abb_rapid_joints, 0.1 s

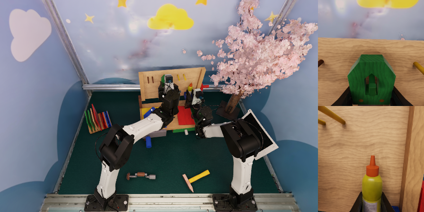R joints 23 117 58 75 8 -1, 515 -120 250, 94 23 26, 24 -97 -1, 26. L joints -42 116 90 26 -49 -1, 500 20 324, 99 12 1, 12 -99 3, 52. Camera -124 68 897, 63 -1 -77, -1 -100 1
T_ROB_R: MoveAbsJ [22.7,116.9,57.8,74.6,7.9,-1.2], vmax, fine, tool0;
T_ROB_R: g_MoveTo 26.2;
T_ROB_L: MoveAbsJ [-42.4,115.7,90.3,25.7,-49.1,-1.0], vmax, fine, tool0;
T_ROB_L: g_MoveTo 51.9;

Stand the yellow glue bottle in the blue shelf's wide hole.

T_ROB_R: g_MoveTo 19.1;
T_ROB_L: g_MoveTo 10.4;
